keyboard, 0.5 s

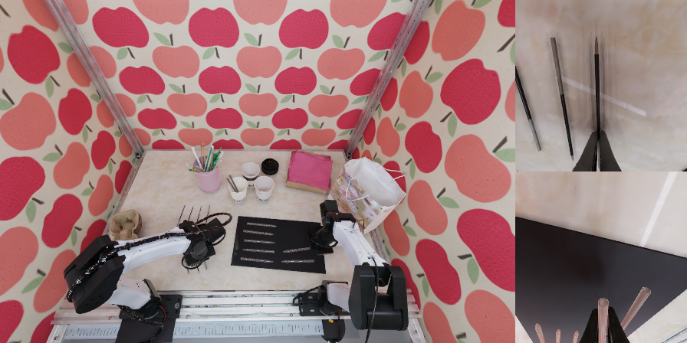R 222 849 303, -21 98 3, 14 6 -99, 7. L -201 871 269, -6 100 6, 90 3 44, 2. Camera 890, 1 78 63, 100 -1 0

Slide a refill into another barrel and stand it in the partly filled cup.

R> a44 r56 w13 i16 q41 j6 x7 L> d28 r69 s4 k9 q2 l12 x2
